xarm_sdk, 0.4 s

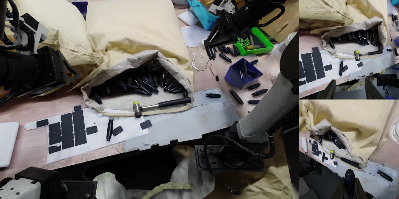R 306 -261 207, 17 57 -80, 12 -82 -56, 16. L 201 149 256, 46 -39 -80, -10 -92 39, 46. Camera -83 16 553, 53 -12 -84, -20 -98 1
right.set_servo_cartesian([305.7, -261.4, 206.7, -145.3, -11.9, 0.2])
right.set_gripper_position(147)
left.set_servo_cartesian([200.9, 148.5, 256.5, 154.2, -27.3, 6.4])
left.set_gripper_position(415)

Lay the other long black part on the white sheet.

right.set_servo_cartesian([292.0, -205.7, 209.4, -138.5, -4.0, -1.9])
right.set_gripper_position(0)
left.set_servo_cartesian([191.4, 119.0, 249.3, 145.0, -26.7, 13.3])
left.set_gripper_position(411)
